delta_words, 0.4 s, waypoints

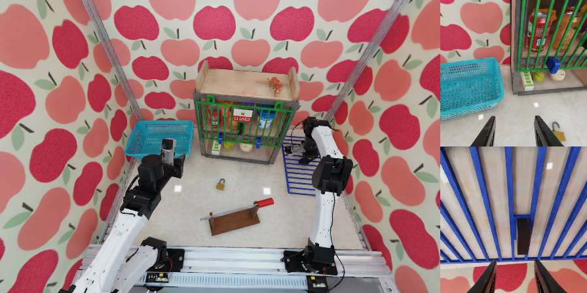R 471 795 556, 26 97 -1, 12 -2 99, 43. L -165 582 416, 25 34 91, 97 0 -26, 41. Camera 867, 0 78 62, 100 0 0

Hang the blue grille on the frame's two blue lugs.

R left 1 down 19 away 18 tipaway 1 ccw 1 close 1 L right 0 open 1
